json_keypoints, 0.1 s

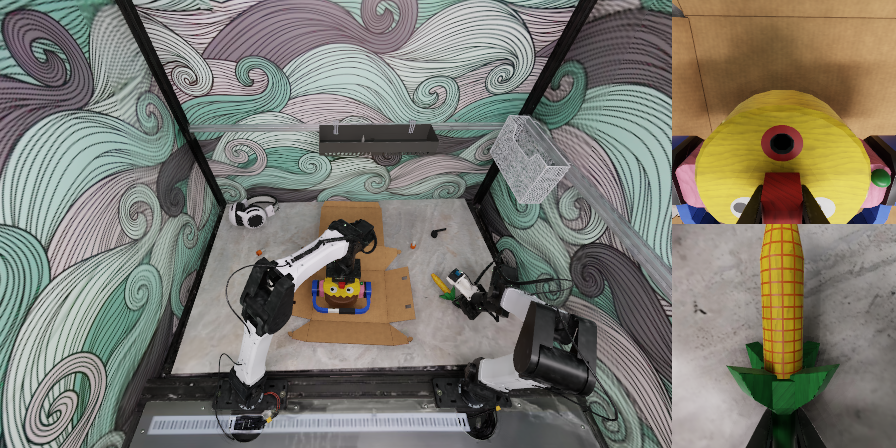R 263 -341 21, 40 28 -87, 60 -80 2, 14. L 292 47 112, 2 4 -100, -3 -100 -4, 22. Camera -128 62 890, 65 0 -76, -1 -100 -1
{"right": {"points": [214.0, -374.2, 125.2, 252.5, -327.1, 20.4, 272.7, -354.0, 21.1]}, "left": {"points": [289.9, 42.5, 231.5, 291.7, 26.2, 110.8, 292.8, 68.3, 112.5]}}

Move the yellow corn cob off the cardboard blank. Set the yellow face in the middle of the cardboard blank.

{"right": {"points": [212.4, -372.4, 125.1, 252.4, -328.0, 20.6, 264.7, -343.8, 20.5]}, "left": {"points": [289.9, 32.7, 252.3, 299.3, 23.5, 132.7, 300.0, 43.5, 132.8]}}
